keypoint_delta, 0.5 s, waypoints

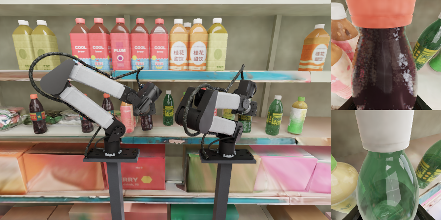R 394 245 852, 46 35 81, 88 -5 -48, 63. L -102 252 873, -4 36 93, 99 -9 8, 62. Camera 391, 0 28 96, 100 0 0

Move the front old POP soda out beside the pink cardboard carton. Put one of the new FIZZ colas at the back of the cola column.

R571505531499435505432434558 L518489595473429509554424523
